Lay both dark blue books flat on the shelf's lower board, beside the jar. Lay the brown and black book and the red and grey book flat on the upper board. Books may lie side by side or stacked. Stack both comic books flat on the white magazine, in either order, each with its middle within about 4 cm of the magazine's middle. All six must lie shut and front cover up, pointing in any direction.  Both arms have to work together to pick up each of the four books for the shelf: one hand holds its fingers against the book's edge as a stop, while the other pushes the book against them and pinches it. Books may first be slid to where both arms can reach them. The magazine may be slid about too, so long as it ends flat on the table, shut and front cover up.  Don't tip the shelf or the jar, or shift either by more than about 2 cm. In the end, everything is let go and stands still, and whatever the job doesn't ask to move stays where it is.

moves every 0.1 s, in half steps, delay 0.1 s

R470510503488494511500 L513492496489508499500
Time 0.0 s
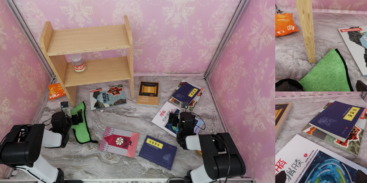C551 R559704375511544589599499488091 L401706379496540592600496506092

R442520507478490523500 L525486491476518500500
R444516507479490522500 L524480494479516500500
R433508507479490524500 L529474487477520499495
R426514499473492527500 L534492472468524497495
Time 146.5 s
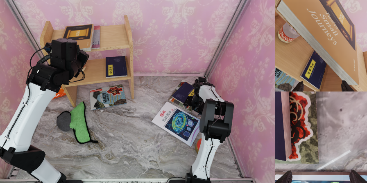C551 R583714383507599511580501440075 L436614389497541591555425536053

R496526493 L566544502504524475500
R496522493 L565546500503522476500
R495522491 L562548498501522477500
R493522490 L564548496501522477500
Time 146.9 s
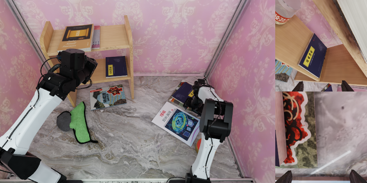C551 R583717383507599511580501440075 L446627389511543589553421531053

R493520490 L564550493501522477500
R492518488 L561548490501520477500
R490512482497506500500 L564546488503522476500
R487506474496510501500 L564544488503522473500
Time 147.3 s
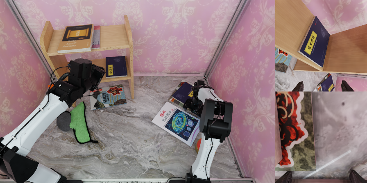C551 R582718382507599511580501440075 L453637389521545587552420529053

R485500468497512503500 L563542486503522473500
R481494458497516503500 L564540485503524473500
R480488454500520503500 L566540481503526473500
R477482451501524501500 L568540479503526473500
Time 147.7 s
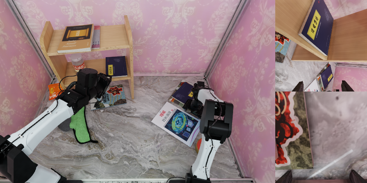C551 R582718380508599512576502436075 L461649387533545583548416526053

R474484451501526501500 L566542478501524475500
R474486451501526501500 L565544476500524476500
R476490452501528501500 L562550479497524476500
R481494461501522501500 L549538485497518481500
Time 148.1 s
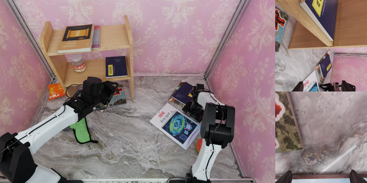C551 R580717374508599511569503428075 L469659383546543578544413522053

R477498456500524500500 L549546485495518483500
R474500451499524501500 L551560481491518484500
R470502443497528503500 L554580476488522484500
R477502454497522503500 L542568481489518488500
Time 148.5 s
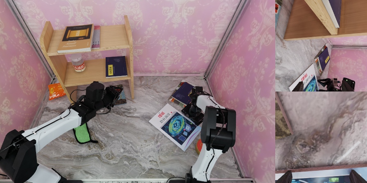C551 R577716368509599511560504420075 L476668381556542572540411521053

R477504456499522501500 L541564479489518488500
R474504453499524501500 L544560477491518487500
R469506445496526501500 L548574470488520487500
R473506452496522501500 L540570472486516488500
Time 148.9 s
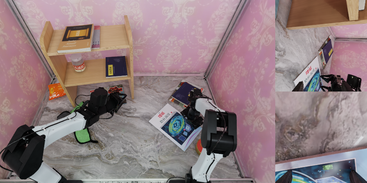C551 R574716364510599511551505414075 L481678378562543565539410521053

R474506453496522501500 L537570469485516489500
R474508451494522503500 L537566469486518488500
R469510445494524503500 L540576464485520486500
R474510451494520503500 L534568466485518489500
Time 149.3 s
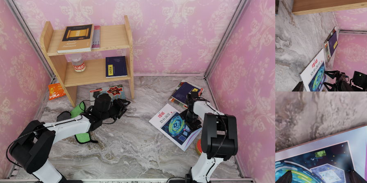C551 R571716360510599511543505410075 L485689374568544558538411524053

R466510442491524502500 L529568463485516492500
R461512433490530504500 L526564463486514494500
R450514421487532504500 L515538475492508494500
R449514414484534503500 L506512486494502497500
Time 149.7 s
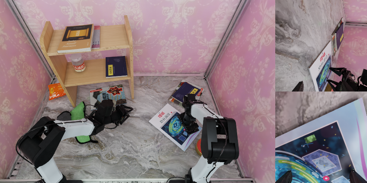C551 R567716356511599510535506406075 L488697370572546552538411526053

R459516421484528503500 L503492497
R470516430486522502500 L504490499
R489508446487514501500 L504490499
R501502456486508499500 L504490499
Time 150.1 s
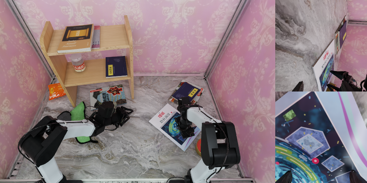C551 R562716351512599509525506403075 L488699369572547551539412527053

R510474467487504498500 L504490499
R517446480493504498500 L504490499
R515442492 L504490499
R517458525506508497495 L504490499
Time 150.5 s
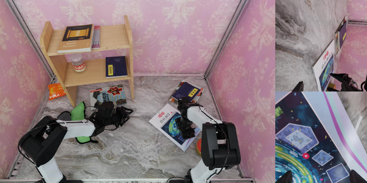C551 R563712349511599505522502402075 L488699369572547551538412528053

R515484543507512496495 L504490499
R517502563509516498500 L504492499
R515508549506514497500 L503492500
R518498556510516496492 L501496499
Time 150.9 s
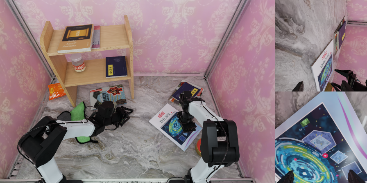C551 R564710356512599507518505402070 L488698369572546551537411528053

R522484566514518495492
R527478584519522494500
R524484562514518495500
R528486558514518495493
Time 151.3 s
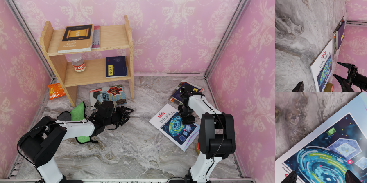C551 R566708367512598513511512401063 L488698369572546551537411527053

R532488563514520495493
R537484580516522494500
R530488560513518494500
R531486561514518495492
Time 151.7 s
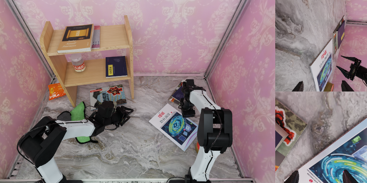C551 R569706378513597519503519402056 L488698369573546551537411527053

R535486563516520494492
R543484577519522494495
R535488560513518494500
R537488559514520495492
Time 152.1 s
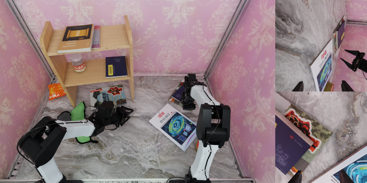C551 R573704389515595526495527404048 L488698369573546551537411527053

R541486566517522495492
R548484578520524495500
R541488557516520494500
R542488559516520494492
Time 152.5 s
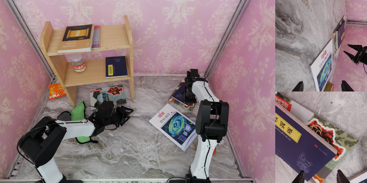C551 R578702399517593532487534407041 L488698369573546551537411527053

R545486562519522494492
R554480578523524496495
R545486556517520495500
R548482556520520495491
